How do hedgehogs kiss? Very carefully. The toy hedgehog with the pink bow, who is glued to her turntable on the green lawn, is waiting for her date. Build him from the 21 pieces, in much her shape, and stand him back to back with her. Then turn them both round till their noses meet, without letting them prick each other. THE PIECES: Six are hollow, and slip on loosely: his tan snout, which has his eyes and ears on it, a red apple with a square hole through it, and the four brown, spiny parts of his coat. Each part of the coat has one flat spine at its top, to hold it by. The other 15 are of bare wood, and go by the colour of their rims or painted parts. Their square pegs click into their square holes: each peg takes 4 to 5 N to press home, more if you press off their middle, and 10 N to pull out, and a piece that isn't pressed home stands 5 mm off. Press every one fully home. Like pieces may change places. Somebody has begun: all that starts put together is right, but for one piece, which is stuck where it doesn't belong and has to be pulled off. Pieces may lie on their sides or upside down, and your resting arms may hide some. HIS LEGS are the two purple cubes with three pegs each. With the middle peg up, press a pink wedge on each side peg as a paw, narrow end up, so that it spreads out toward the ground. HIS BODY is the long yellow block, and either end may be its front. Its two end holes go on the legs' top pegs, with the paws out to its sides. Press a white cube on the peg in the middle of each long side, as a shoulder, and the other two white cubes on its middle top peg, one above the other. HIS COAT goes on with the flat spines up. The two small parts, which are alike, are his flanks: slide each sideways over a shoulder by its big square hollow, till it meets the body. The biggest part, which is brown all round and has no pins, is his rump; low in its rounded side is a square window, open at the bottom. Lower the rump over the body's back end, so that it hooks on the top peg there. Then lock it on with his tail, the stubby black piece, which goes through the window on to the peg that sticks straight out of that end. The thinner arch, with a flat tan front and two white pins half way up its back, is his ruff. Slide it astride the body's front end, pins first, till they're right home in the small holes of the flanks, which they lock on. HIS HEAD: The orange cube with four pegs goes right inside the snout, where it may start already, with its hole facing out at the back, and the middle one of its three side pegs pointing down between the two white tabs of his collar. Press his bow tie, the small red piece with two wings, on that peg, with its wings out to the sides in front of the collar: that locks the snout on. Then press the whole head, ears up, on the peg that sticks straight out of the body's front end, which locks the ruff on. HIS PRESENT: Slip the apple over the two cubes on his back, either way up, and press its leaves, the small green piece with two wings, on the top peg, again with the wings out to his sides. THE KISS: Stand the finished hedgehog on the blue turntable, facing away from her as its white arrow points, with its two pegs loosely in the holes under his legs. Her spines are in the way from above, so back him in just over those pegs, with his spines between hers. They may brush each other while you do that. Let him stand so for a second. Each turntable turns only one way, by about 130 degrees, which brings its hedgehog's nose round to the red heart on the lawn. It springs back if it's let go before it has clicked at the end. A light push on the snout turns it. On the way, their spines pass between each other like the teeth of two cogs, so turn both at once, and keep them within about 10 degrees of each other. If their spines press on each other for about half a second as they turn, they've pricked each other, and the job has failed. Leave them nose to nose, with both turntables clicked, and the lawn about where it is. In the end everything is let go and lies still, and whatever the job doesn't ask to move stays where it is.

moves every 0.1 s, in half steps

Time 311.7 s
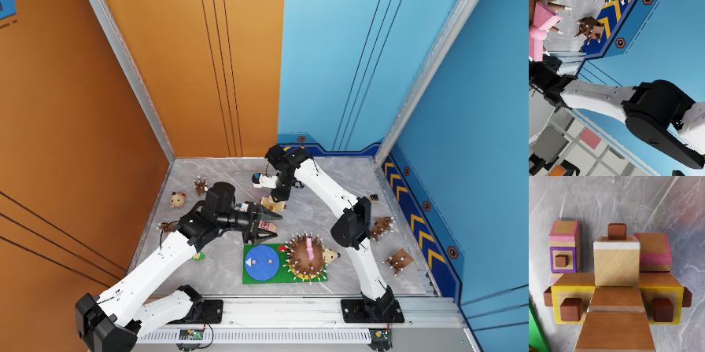C549 R508682377478597509524496597031 L509645326594533503526420554056

R423486498507500507490 L489506481494496513500
R442494490 L493510495497496508500
R477502477495504497490 L496506499499498506500
R510504472493506493490
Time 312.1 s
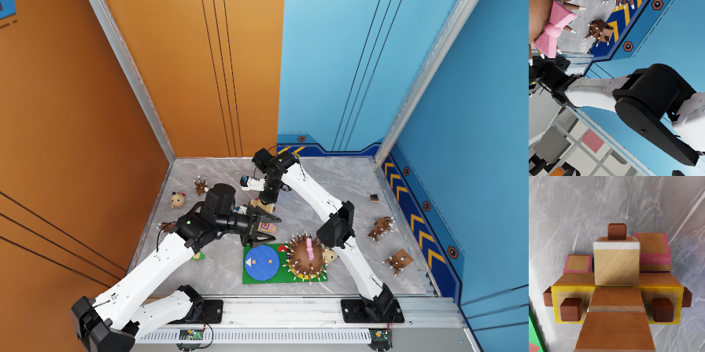C549 R498685374478597508522497598031 L508647325593537503528423557056

R527500472491508491490
R527494478493508493490 L500496498
R516466488502508500490 L500494500
R510460497507506505490 L500494500
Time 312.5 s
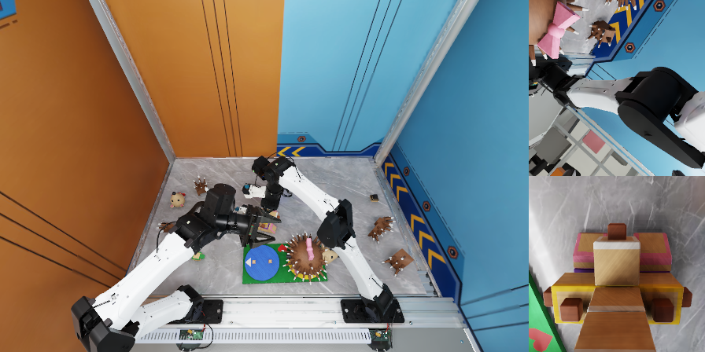C549 R502693370486599499525505597031 L508647324593537503529423557056

R508462499509504507490 L502494500
R503458504513502508490 L502496500
R499462506513502508490 L502496500
R499468508511502509490 L502494500
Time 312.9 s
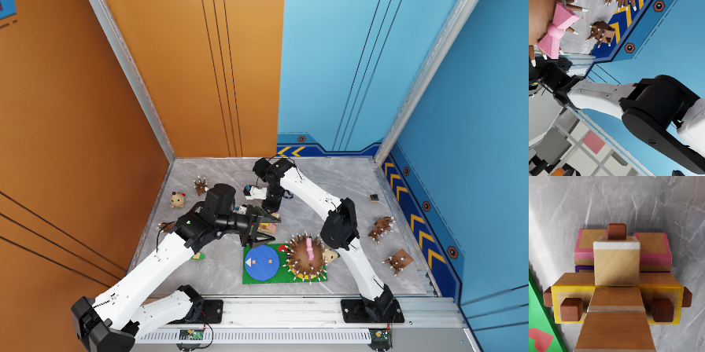C549 R503694369486599499525504597031 L508647325593537504529423557056

R499470508511502507490 L502494500
R499470506509502507490 L502494500
R499470506509502505490 L502496498
R499470506509502505490 L502496498
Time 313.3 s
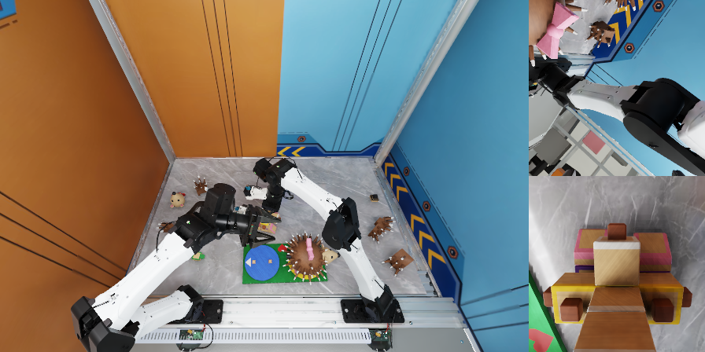C549 R503694369485599500525504597031 L508647325593537504529423557056

R499470506509502505490
R499470506509502505490
R499470506509502505490
R499470508509502505490
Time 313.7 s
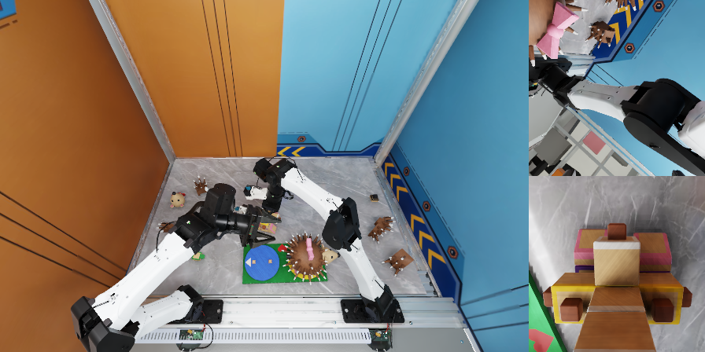C549 R503694369485599500526504597031 L508647324593538504529423557056

R499470508509502505490
R499470506509502505490
R499470506509502505490
R499470506509502505490
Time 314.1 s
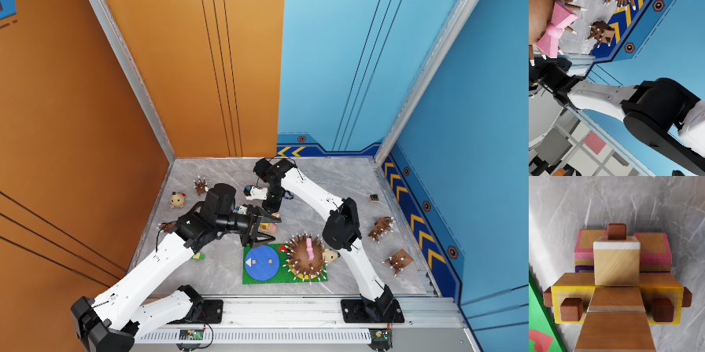C549 R503694369485599500526504597031 L508646324593538504529423556056

R499470506509500505490
R499470506509500505490
R499476510507500505490
R500482512507500505490
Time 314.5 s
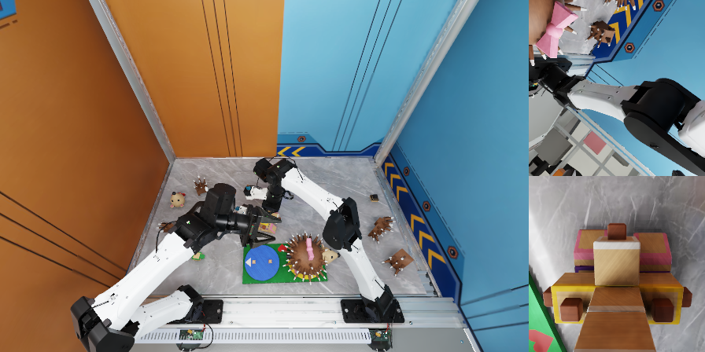C549 R503694369485599500526504597031 L508646324593538504529423556056

R498486516507500505490
R500490516506502503490
R500490514506502503490
R502488512506500503490
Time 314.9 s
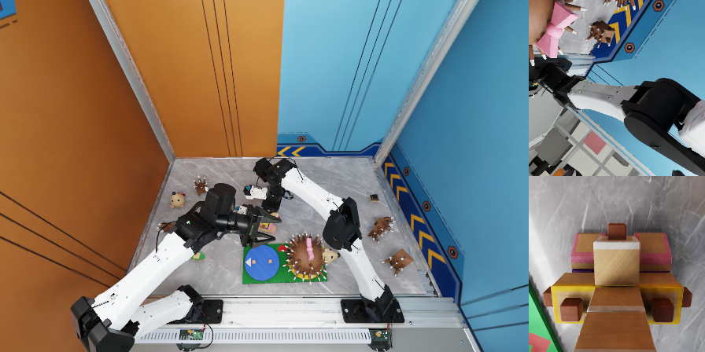C549 R502694370484599501526503597031 L508646324593538504529423556056

R502488512
R502488512
R502488512
R502488512
R502488512
